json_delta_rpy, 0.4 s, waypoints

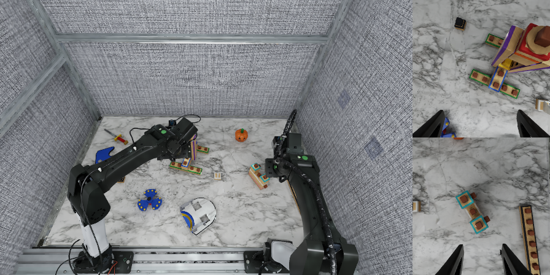R 289 -326 176, 47 -1 -88, -2 -100 0, 44. L 365 64 184, 50 10 -86, 12 -99 -4, 84. Camera -128 -60 869, 64 -1 -77, 0 -100 1

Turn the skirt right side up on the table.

{"right": {"position": {"x": 0.1, "y": 0.2, "z": 0.0}}, "left": {"position": {"x": 31.7, "y": 168.9, "z": 22.0}, "rotation": {"roll": -1.2, "pitch": 2.4, "yaw": 3.1}}}
